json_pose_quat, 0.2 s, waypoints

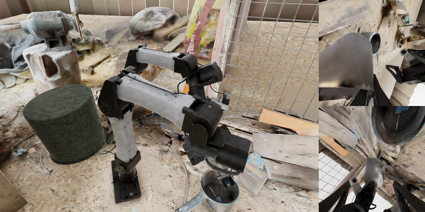R 271 -345 242, 54 46 -70, -83 14 -55, 94. L 295 -236 227, -8 -71 -70, -14 -69 71, 8. Camera 1 -685 695, 22 77 -59, 96 -28 0
{"right": {"position": [0.271, -0.345, 0.242], "rotation": [0.385, -0.657, 0.647, -0.032], "gripper": 0.094}, "left": {"position": [0.295, -0.236, 0.227], "rotation": [0.388, 0.918, -0.081, -0.009], "gripper": 0.008}}

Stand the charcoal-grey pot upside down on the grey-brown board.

{"right": {"position": [0.265, -0.332, 0.236], "rotation": [0.399, -0.632, 0.664, 0.003]}, "left": {"position": [0.287, -0.259, 0.252], "rotation": [0.442, 0.889, -0.117, -0.009], "gripper": 0.000}}
